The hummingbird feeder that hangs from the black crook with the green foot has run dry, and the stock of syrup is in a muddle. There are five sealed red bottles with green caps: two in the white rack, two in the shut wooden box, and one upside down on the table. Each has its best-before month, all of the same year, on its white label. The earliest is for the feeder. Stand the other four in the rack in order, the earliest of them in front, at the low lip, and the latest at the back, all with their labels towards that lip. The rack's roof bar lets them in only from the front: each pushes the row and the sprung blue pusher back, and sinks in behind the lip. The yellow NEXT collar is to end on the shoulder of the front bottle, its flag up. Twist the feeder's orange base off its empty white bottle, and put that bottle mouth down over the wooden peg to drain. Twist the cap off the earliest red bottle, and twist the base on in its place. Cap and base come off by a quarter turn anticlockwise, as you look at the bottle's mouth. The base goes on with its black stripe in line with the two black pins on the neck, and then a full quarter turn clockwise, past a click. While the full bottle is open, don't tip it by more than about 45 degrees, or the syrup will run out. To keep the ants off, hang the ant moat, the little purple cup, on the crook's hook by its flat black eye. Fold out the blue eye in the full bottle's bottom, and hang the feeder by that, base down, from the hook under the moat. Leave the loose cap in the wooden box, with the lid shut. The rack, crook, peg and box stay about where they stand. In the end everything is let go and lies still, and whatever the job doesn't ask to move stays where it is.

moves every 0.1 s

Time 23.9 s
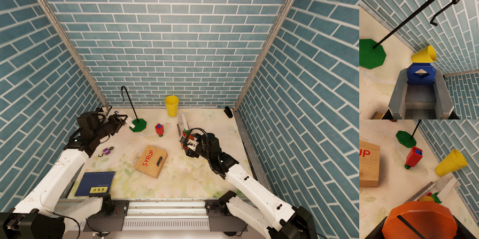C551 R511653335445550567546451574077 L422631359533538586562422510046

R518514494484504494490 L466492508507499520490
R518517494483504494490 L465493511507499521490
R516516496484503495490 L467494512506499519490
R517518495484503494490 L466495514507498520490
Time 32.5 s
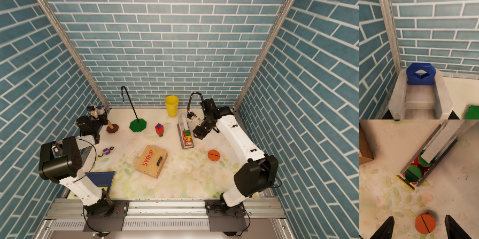C551 R525651349473592527564497577069 L366656394490514598599500510046

R459483525511498513500 L499502500
R452483529512497514500 L499502500
R458484525511497513500 L499502500
R458488524510497513500 L499502500
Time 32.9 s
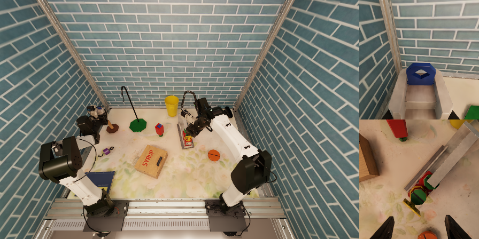C551 R515652354465588531562497578069 L366656394490514598599500510046

R456493522509496513500
R451500521509495514500
R460500517507496512500
R460502517507496512500
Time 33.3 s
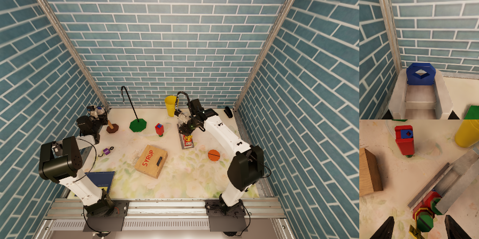C551 R504654359456584533559499581069 L366656394490514598599500510046

R458501519507496513500
R451503520508495514500
R460501515506496512500
R461503515506496511500
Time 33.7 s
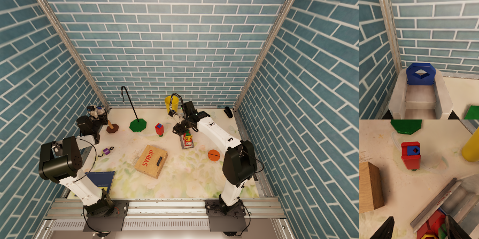C551 R493659362449579534556500583069 L366656394490514598599500510046

R462504517507496512500
R459507517507496512500
R464507514506496511500
R469505513506497509500
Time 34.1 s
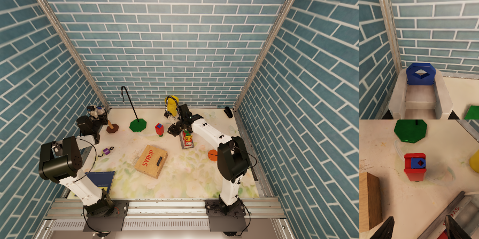C551 R485665365444575534554501584069 L366656394490514598599500510046

R473500513506497509500
R476499512505497508500
R478500510504497507500
R480498508504498506500
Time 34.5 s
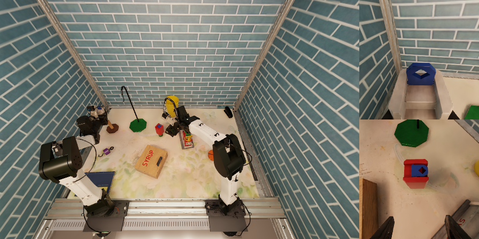C551 R481668368441573535552501585069 L366656394490514598599500510046

R481495508504498506500
R482493508505498507500
R483493508505498506500
R483494508504498506500
